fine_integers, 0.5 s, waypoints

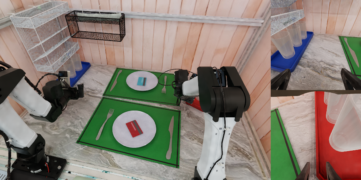R 487 -279 40, 66 -35 -66, -47 -88 0, 30. L 367 329 109, 96 16 -21, 17 -99 1, 92. Camera -173 -117 627, 73 15 -67, 20 -98 0
48746,-27897,3957,26177,-6467,11765,2971,36671,32875,10944,-23638,-2182,-19064,9220

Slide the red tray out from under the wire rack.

50055,-28414,2105,26158,-6177,11881,2955,36672,32876,10952,-23635,-2182,-19067,9220
